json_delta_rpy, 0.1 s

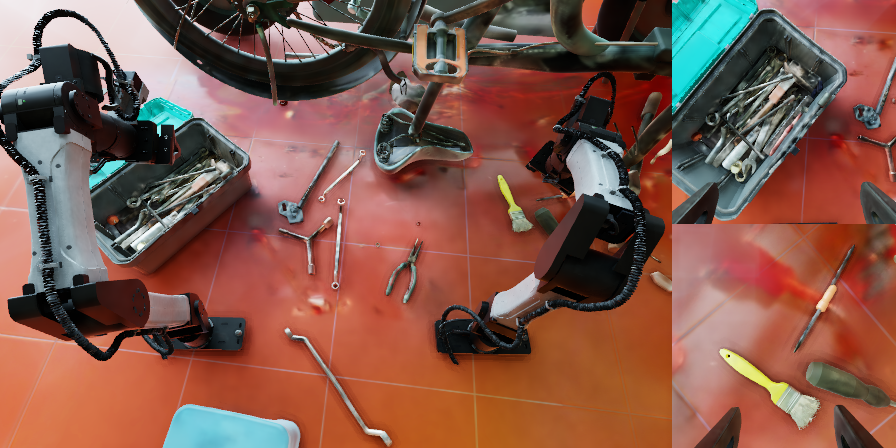R 339 -481 147, 33 -32 -89, -70 -71 -1, 60. L 273 352 314, 46 -2 -89, -3 -100 1, 94. Camera -154 -4 860, 45 2 -89, 2 -100 -1

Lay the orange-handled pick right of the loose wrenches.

{"right": {"position": {"x": 3.7, "y": -7.7, "z": -8.1}, "rotation": {"roll": -0.1, "pitch": -0.1, "yaw": -2.8}, "grip": 0.58}}
